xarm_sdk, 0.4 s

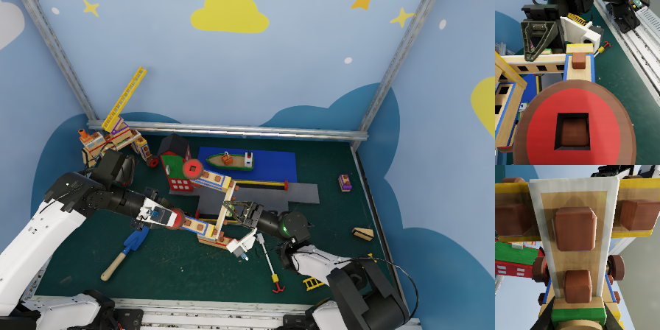R 251 -33 265, 29 93 22, -43 -8 90, 31. L 199 100 280, 6 -74 -67, -87 28 -40, 31. Camera -115 -76 901, 62 -1 -78, 3 -100 3
right.set_servo_cartesian([250.7, -32.6, 265.5, 76.4, 22.4, 157.7])
right.set_gripper_position(288)
left.set_servo_cartesian([198.5, 99.7, 280.4, -149.1, -39.1, -128.7])
left.set_gripper_position(287)

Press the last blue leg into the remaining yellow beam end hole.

right.set_servo_cartesian([260.3, -32.0, 269.9, 75.7, 21.5, 154.6])
right.set_gripper_position(0)
left.set_servo_cartesian([180.3, 81.9, 289.5, -148.4, -42.3, -130.4])
left.set_gripper_position(0)
